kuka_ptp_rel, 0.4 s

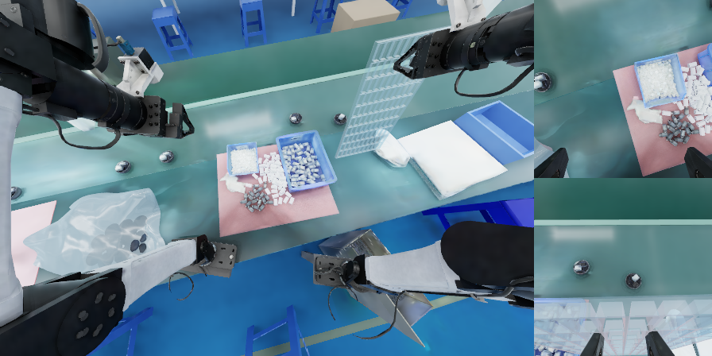R joints -10 102 117 -59 -20 -20, 467 -249 350, 73 23 -64, 32 -95 2, 36. L joints 12 78 97 -84 6 10, 275 273 307, 44 -1 -90, 1 -100 1, 95. Camera 64 8 572, 38 9 -92, 12 -99 -5

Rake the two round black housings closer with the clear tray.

R: PTP_REL {A1 2.15, A2 7.95, A3 5.68, A4 -9.39, A5 6.60, A6 -1.06}
R: GRIP(0.0)
